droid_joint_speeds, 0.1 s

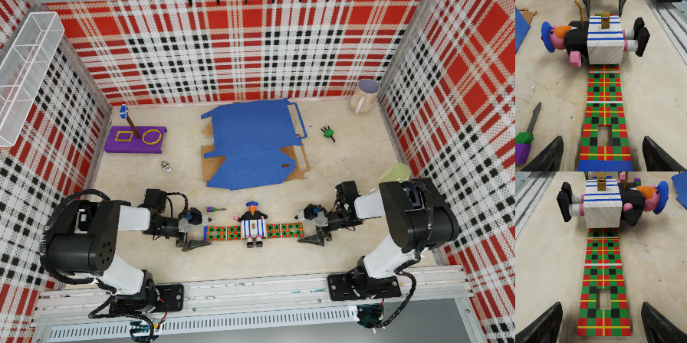R joints 4 95 22 -10 -60 -81, 181 -148 19, 0 86 -50, 100 -1 -1, 75. L joints -5 94 23 -11 60 80, 187 144 25, 1 -87 -50, -100 0 -2, 75. Camera -111 3 874, 51 -3 -86, -6 -100 0

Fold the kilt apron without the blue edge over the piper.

[0.00, 0.00, 0.00, -0.01, 0.00, -0.02, 0.20, -0.01, -0.01, 0.01, 0.00, 0.00, -0.02, 0.19]
